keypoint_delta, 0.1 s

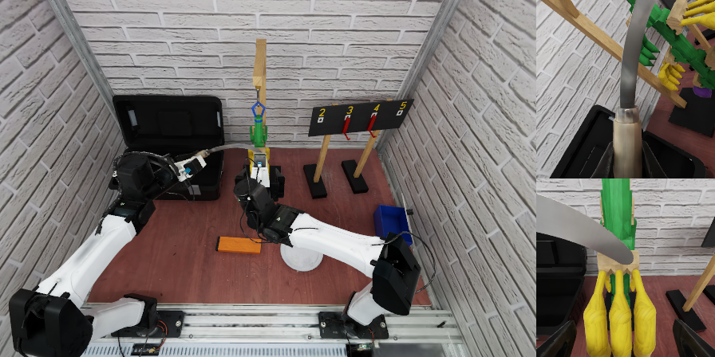R -13 597 491, 1 21 98, 100 0 -1, 89. L -201 564 520, 58 12 80, 47 76 -45, 22. Camera 904, 1 79 62, 100 -1 0

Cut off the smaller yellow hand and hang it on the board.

R498497506487500496496501504 L536501508480481517500515495
